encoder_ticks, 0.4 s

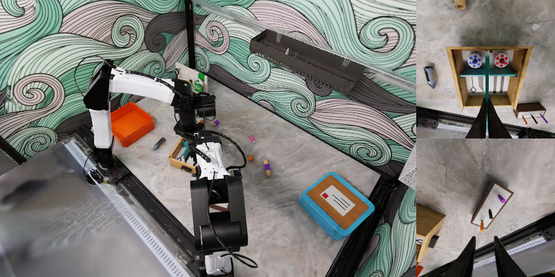R joints 50 92 63 -63 -2 86, 167 -100 86, -4 -1 -100, -59 -80 3, 32. L joints -38 105 84 -66 -2 -59, 275 88 112, 6 0 -100, 33 -94 2, 4. Camera -96 -360 821, 46 44 -77, 69 -72 0
2616,3099,2761,1333,2025,3026,32,1615,3247,2998,1298,2027,1382,4

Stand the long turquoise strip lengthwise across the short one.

2623,3083,2748,1361,2030,3023,32,1619,3275,2992,1320,2047,1379,0
